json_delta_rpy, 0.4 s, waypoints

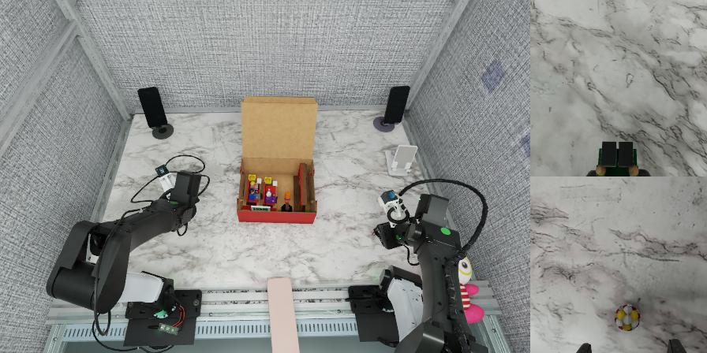R 178 -323 70, 49 12 -86, 25 -97 0, 41. L 318 306 61, 65 39 -65, 54 -84 3, 20. Camera -144 30 856, 55 -1 -84, -2 -100 0

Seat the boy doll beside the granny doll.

{"right": {"grip": 0.42}, "left": {"position": {"x": -16.2, "y": 1.7, "z": 7.3}, "rotation": {"roll": -10.6, "pitch": 20.8, "yaw": -3.6}, "grip": 0.10}}
